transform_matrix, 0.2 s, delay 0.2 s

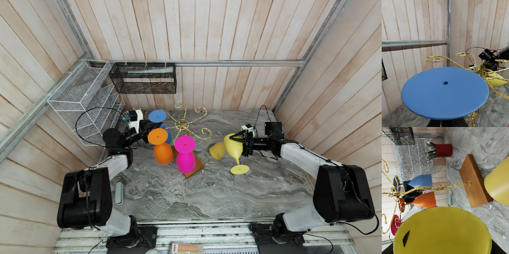R 345 -145 193, 22 94 -26, -10 -24 -97, 80. L 384 193 306, 47 -87 15, -88 -47 1, 11. Camera -51 62 801, 63 -1 -77, -2 -100 0
right matrix: 0.971 -0.101 0.217 0.345 -0.236 -0.240 0.942 -0.145 -0.043 -0.965 -0.257 0.193; gripper: 0.080
left matrix: -0.067 -0.883 0.465 0.384 0.139 -0.470 -0.872 0.193 0.988 0.006 0.155 0.306; gripper: 0.011

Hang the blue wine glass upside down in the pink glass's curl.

right matrix: 0.878 0.341 0.337 0.355 -0.226 -0.326 0.918 -0.160 0.423 -0.882 -0.209 0.198; gripper: 0.075
left matrix: -0.079 -0.879 0.471 0.384 0.146 -0.478 -0.866 0.194 0.986 0.001 0.166 0.312; gripper: 0.005
